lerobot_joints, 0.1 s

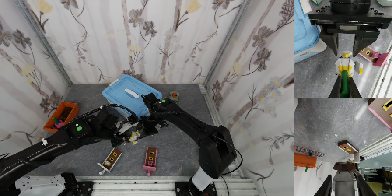R joints 35 98 80 -60 -35 103, 233 -27 160, -20 56 -80, -91 -41 -6, 41. L joints -52 74 67 -46 6 12, 204 27 215, 30 -53 -80, -90 -44 -5, 14. Camera -57 -60 803, 63 -1 -77, 0 -100 1
{"right_j1.pos": 34.6, "right_j2.pos": 98.3, "right_j3.pos": 80.0, "right_j4.pos": -60.5, "right_j5.pos": -35.1, "right_j6.pos": 103.0, "right_grip.pos": 44, "left_j1.pos": -51.7, "left_j2.pos": 74.2, "left_j3.pos": 66.9, "left_j4.pos": -45.5, "left_j5.pos": 6.2, "left_j6.pos": 11.9, "left_grip.pos": 15}

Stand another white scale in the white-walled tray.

{"right_j1.pos": 34.9, "right_j2.pos": 97.2, "right_j3.pos": 79.9, "right_j4.pos": -60.2, "right_j5.pos": -35.0, "right_j6.pos": 103.4, "right_grip.pos": 39, "left_j1.pos": -51.7, "left_j2.pos": 74.2, "left_j3.pos": 66.9, "left_j4.pos": -45.5, "left_j5.pos": 6.2, "left_j6.pos": 11.9, "left_grip.pos": 0}
